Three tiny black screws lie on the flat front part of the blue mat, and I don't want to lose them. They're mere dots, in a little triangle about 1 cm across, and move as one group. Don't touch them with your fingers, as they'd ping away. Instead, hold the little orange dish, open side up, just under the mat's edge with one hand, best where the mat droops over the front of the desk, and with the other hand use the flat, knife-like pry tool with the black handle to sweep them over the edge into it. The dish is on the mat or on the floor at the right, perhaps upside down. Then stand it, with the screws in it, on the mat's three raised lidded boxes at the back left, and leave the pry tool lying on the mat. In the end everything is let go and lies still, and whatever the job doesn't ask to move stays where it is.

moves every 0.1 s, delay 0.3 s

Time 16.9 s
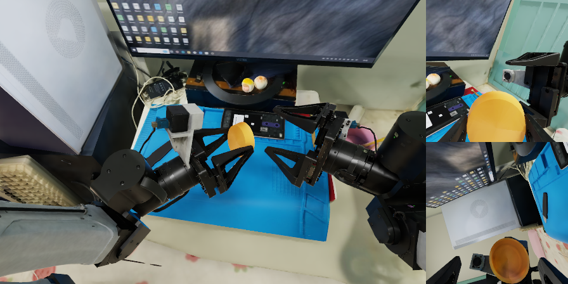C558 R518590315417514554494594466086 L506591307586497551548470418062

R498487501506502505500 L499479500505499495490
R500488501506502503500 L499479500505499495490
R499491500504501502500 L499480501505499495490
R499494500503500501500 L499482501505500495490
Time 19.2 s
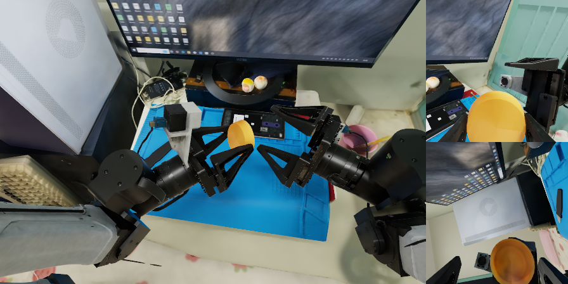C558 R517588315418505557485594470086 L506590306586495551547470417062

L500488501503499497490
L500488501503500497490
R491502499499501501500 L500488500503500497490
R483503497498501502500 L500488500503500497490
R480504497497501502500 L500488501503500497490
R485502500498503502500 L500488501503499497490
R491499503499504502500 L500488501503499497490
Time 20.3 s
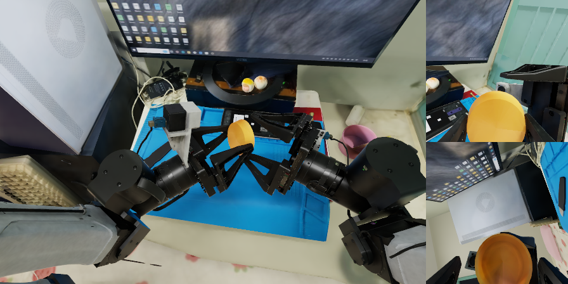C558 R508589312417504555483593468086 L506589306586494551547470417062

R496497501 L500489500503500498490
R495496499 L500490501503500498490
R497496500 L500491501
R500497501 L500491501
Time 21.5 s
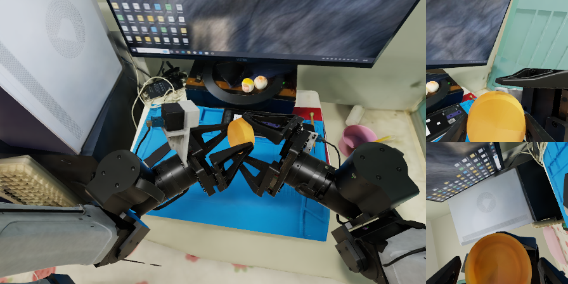C558 R505588311418503557482593468086 L506588306586492551547471417062

L500495501
R500498501 L500495501
R500497501 L500496501
R500497501 L500496501
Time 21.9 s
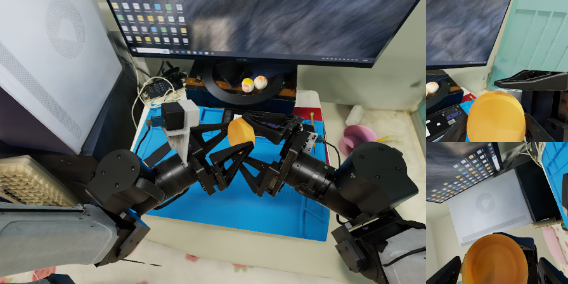C558 R505588311418504557482593467086 L506588306586492551546471416062

R500497501 L500496501
R500496501 L500496501
R500496501 L500496501
R500496501 L500496501
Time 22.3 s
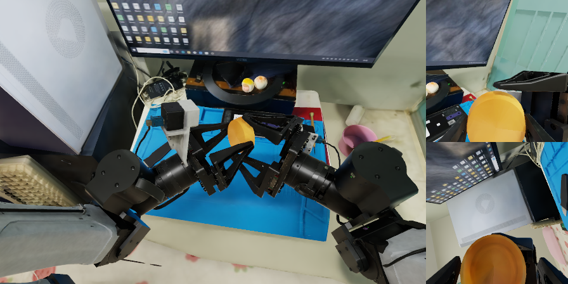C558 R505589311418505557482593467086 L506588306586492551546471416062

R500496501 L500496501
R500497501 L500496501
R500496501 L500496501
R500496501 L500497501
R500496501
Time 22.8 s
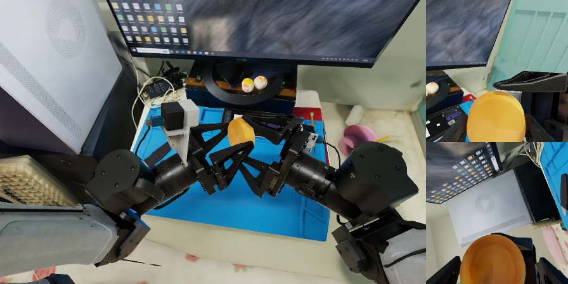C558 R505589311418505557482593467086 L506587306586491551546471416062

R500497501
R500497501
R500497501501500500480
R500497501501500500480
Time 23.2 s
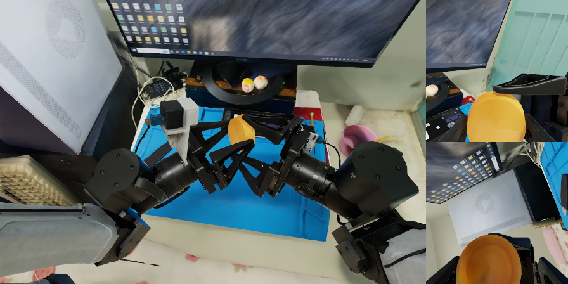C558 R505589311418505557482593467086 L506586307586490551546471416062

R500498501501500500489
R499502499
R499502499
R499502499
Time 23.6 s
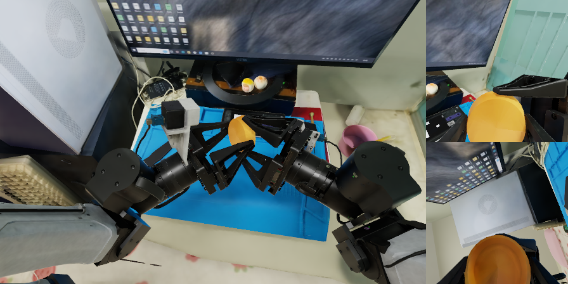C558 R505587312419503559481593468066 L506587307586491550546471416062

R499502499499499499460
R499502499499498499460
R498503499499498499460
R498503499499498499460
R498503498499498499460
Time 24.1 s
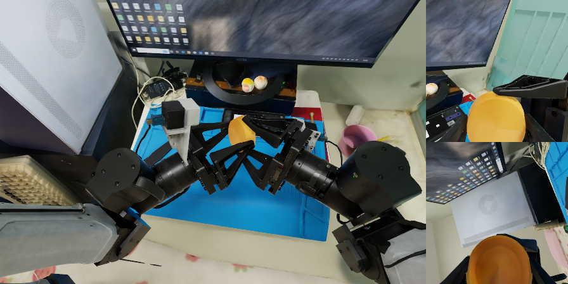C558 R506587312419503559481593469062 L506587306586492550546471416062

R498503499
R498503499
R498503499
R498503499
R498503499
R498504499
R498504498
R499504498
R499504498
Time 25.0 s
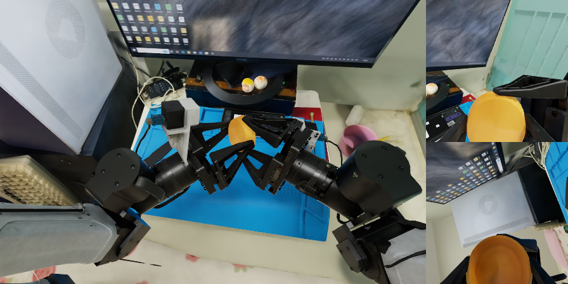C558 R505587312419503559481593469062 L506587307586491550546471416062

R499504498
R499504498
R499504498
R498504498
R498504498
R498504498
R499504498
R498504498
R498504498
R498504498
R499504498
R499504498
R499504498
R498504498
R498504498
R498504498
R499504498 L500500499500500500521
R499505498 L500500499500500500521
R499504498 L500501500500500500519
L501508500497500502500
L502515500495501504500
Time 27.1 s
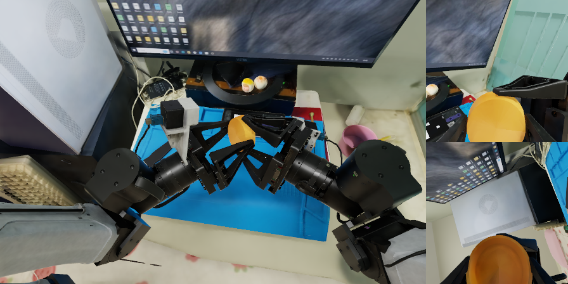C558 R505587312419504558482593468062 L506586307586490550546472416072

R501497501 L502518500494501505500
R508499505503501501490 L494515496494501505500
R515501508503501501490 L485513492494501505500
R515506505505501496490 L476514489492501507500
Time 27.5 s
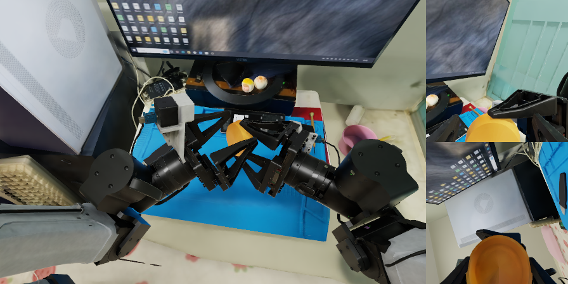C558 R505589311418506556483592465062 L506582307585485551546474415082

R512508498508501491490 L473523487488502510500
R502511489511499484490 L479538494482504518473
R498516485512500479490 L485551501476505525473
R495521483513501476490 L492563507471506530486
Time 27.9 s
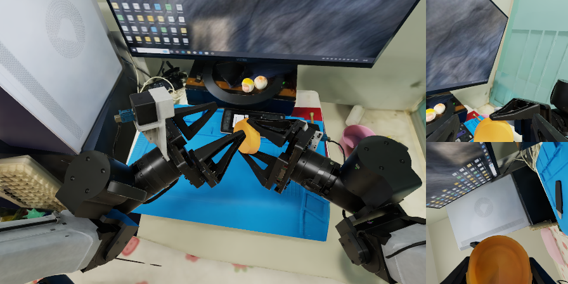C558 R508591313418508557484593466062 L499575306582479553548477415082

R494527483512502474490 L495566509468506531500
R496532486511504473490 L495568508467506531500
R499531488511505472490 L493569505467506531500
R500531489512506472490 L490566501467506530500
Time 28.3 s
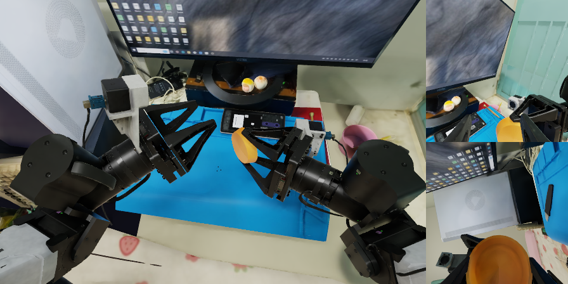C558 R505592307418516555504598479062 L491574309583496556554481418055

R501530489512507472490 L489564499468506530500
R501531490512507472490 L487563497468505529500
R503530491513507471490 L486562494469505528500
R504528492513508471490 L484559492469504527500
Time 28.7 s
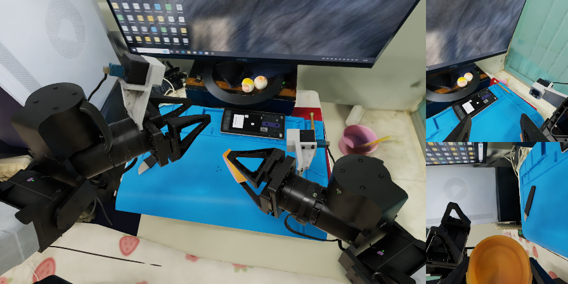C558 R501599301423529557528595490062 L488581315580526554559482422055

R505527493514508472490 L482556492470503527500
R506525493514508472490 L481553491471502527500
R507524495515509473490 L479551490471501527500
R507524495515509472490 L478549489471501527500
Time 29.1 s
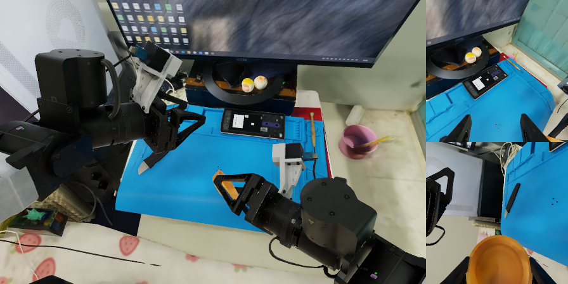C558 R497605295430540559549587499062 L486588320572550548562483423055

R507523496515509473490 L477547488471501527500
R507519497516509473490 L476546487471500527500
R505514498517509475490 L475545485471500527500
R503510498518509476490 L475544484471500528500
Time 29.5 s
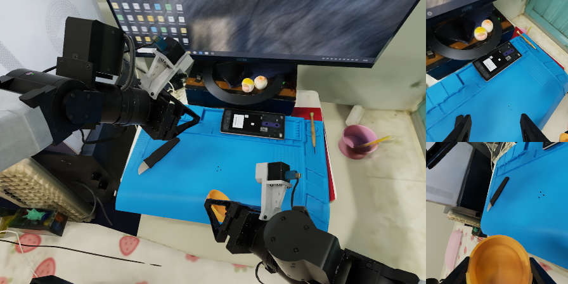C558 R495615288443551564572569510062 L481594326556574538566488426055

R502508498518509477490 L475542482471500528500
R502508498518509477490 L475540481471500528500
R503509498518508477490 L475539479471500527500
R503513497518508477490 L475538478470500527500
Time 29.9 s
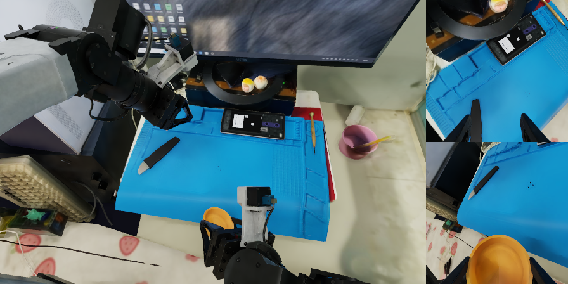C558 R493622283457556570587546517062 L476600332536589529570495429055

R504518495519508477490 L474538477470500528500
R505526497517507480490 L474541476470500528500
R506530499515507484490 L474543474470500528500
R508518504512507491490 L478535470473500522500
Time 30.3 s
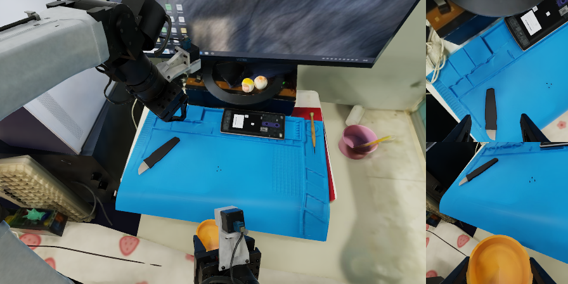C558 R489629279471556578596520522062 L472607337514598517572502430055

R505512505510506498490 L482538467477500516500
R502507506509506504490 L486538466481500511500
R501510506508505504490 L489540467482500509500
R502510505507504503490 L491543468482500508500
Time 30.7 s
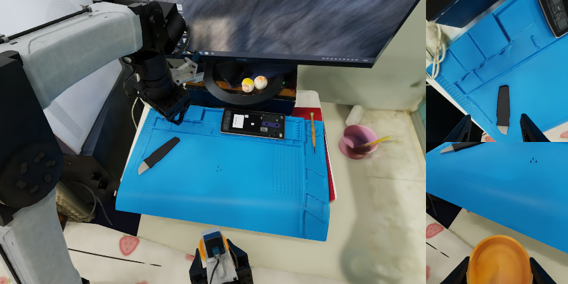C558 R491640277481555581598501522062 L469614340497600506571506430055

R501507505506504504490 L493535469483500507500
R502505505506504504490 L494527469484499506500
R503505505506504503490 L494519468484499505500
R503504505506503503490 L494518468484499505500
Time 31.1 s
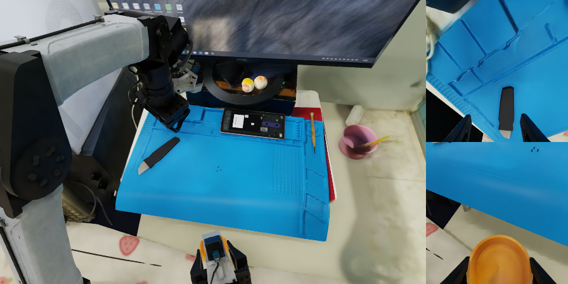C558 R491645277482553583598501520062 L467621339493600503571507430055

R503503505506503502490 L494518466483500505500
R504503505506503502490 L494518466483500505500
R505504505506504501490 L494518466483499505500
R506503505506504501490 L494518466483499505500
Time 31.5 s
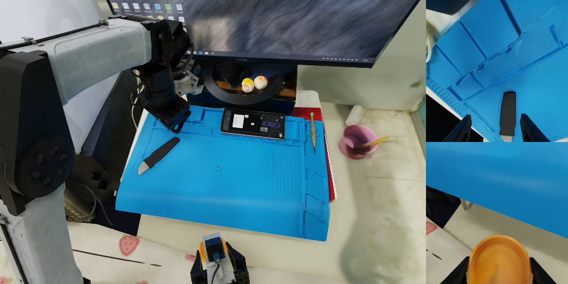C558 R490649277481553583598503520062 L467622340492600504571508430055

R506500505506503501490 L493518466483499505500
R505497505506503501490 L494518466483499505500
R506495505506503501490 L494518466483499505500
R508496505506504499490 L494518466483499505500
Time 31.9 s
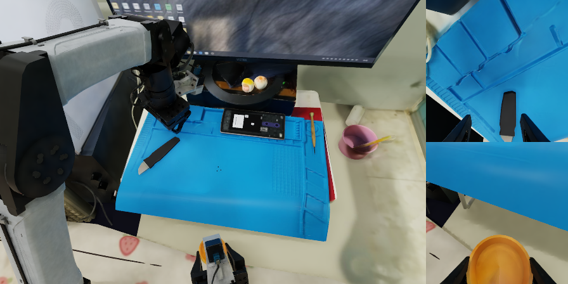C558 R490652277481553583598503520062 L467622340492600504571508430055

R509497505506504499490 L494518466483500505500
R509497505506503498490 L494518467483500505500
R509497505506503498490 L494516468484499505500
R509497505506503498490 L493513469485499504500
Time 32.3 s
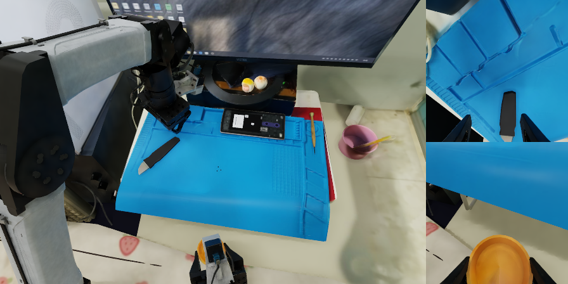C558 R489651277480552583598505520062 L467622340492600504571508430055

R509497504506503499490 L493512470486499504500
R509497505506503499490 L493512470486499504500
R510497505506504498490 L493511470486499504500
R510497505506504498490 L493511471486499504500
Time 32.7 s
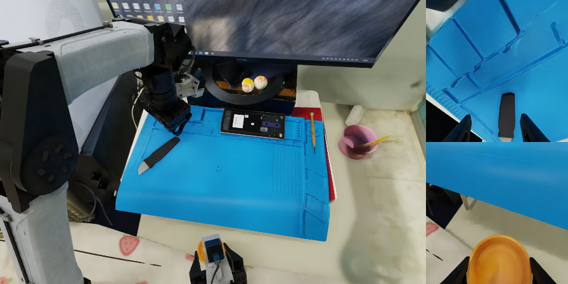C558 R489651277480552583598505520062 L467624339492600502570507429055

R510497505506503498490 L494511471486499504500
R510497504506503498490 L494511471486499504500
R510497504506503498490 L494511471486499504500
R510497505506503498490 L494510471486499504500
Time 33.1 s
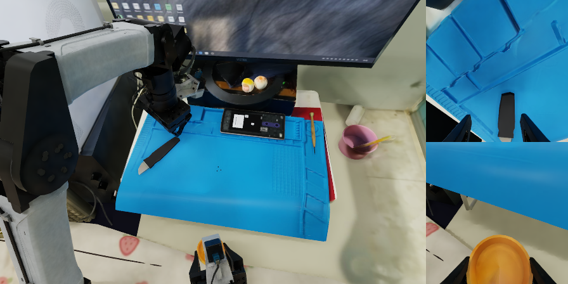C558 R489651277480552583598506520062 L467624339491600502570507429055

R510497504506503498490 L494511471486499504500
R510497504506503498490 L494510473487499504500
R510497505506504498490 L494508475488499503500
R510497505506503498490 L494508476489499503500
R510497504506503498490 L494508476489499503500
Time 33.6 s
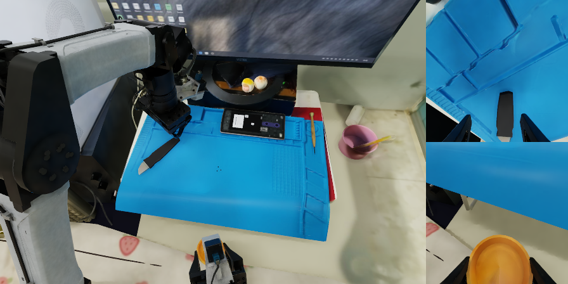C558 R489651277480552583598506520062 L467625338491600500570506429055

R510497504506503498490 L494507476489499503500
R510497504506503498490 L495506477490499503500
R510497505506503498490 L495506478490499503500
R510497505506503498490 L495506478490499503500
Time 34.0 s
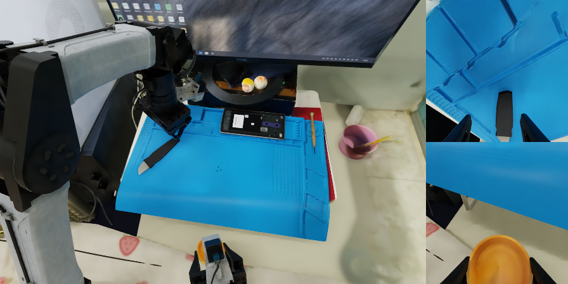C558 R489651277480552583598506520062 L467625337490600499570506429055

R510497504506503498490 L495506478490499503500
R510497504506503498490 L495506478490499503500
R510497505506503498490 L492512474490498503500
R510497504506503498490 L490518470490497503500
R510497504506503498490 L490518470490497502500
R510497504506503498490 L492514477493497502500
R510497505506503498490 L495509484495498501500
R510497504506503498490 L496507485495498501500
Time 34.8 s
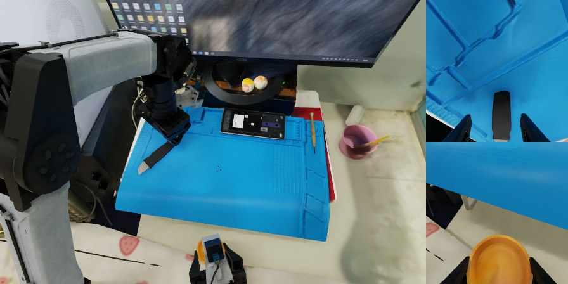C558 R489651277480552583598506520062 L466629334489599495570504429055

R510498504505503498490 L496507485495498501500
R509498503505503498490 L495508484494498501500
R509498503504503498490 L495508483494498501500
R509498503504503498490 L495511483493498501500
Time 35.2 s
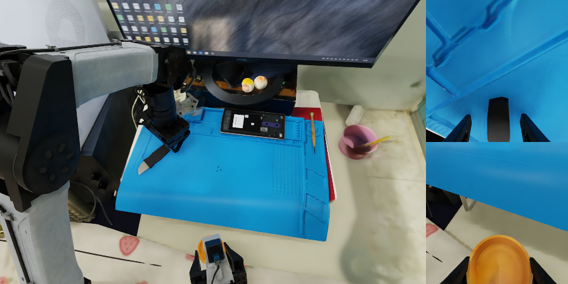C558 R489651277481551584598505520062 L465633333489599494570504429055

R508498503504503498490 L496514483493498502500
R507498504504502499490 L496515483493498502500
R507498504504502499490 L495514483493498502500
R507497503504502499490 L495514483493498502500
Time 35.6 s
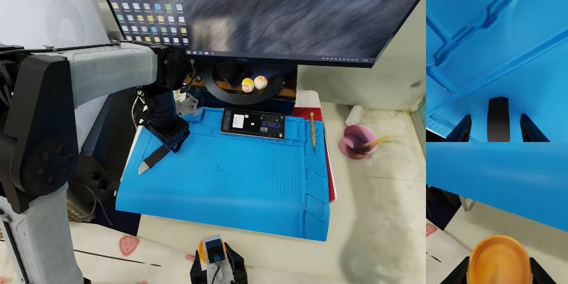C558 R489651277481551584598505519062 L465633333489599495571504429055

R508498503504502498490 L495514483492498502500
R508498503504502498490 L495514483492498502500
R508498503504502498490 L495514483492498502500
R508498503504502498490 L495514483492498502500
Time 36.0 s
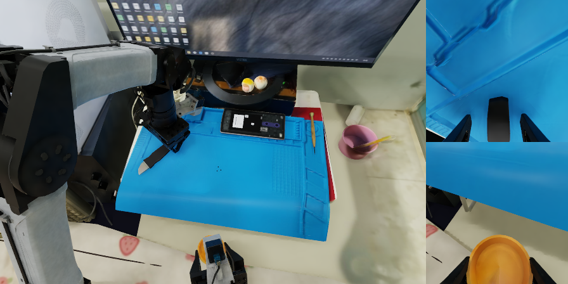C558 R489651277481551584598505519062 L465633333489599496571505429055

R508498503504502498490 L495514483492498502500
R508498503504502498490 L495514483492498502500
R508499503504502498490 L495514483492498502500
R506500502503502498490 L495514483492498502500
R504500501 L495514483492498502500
R502499501 L495514483492498502500
L495514483492498502500
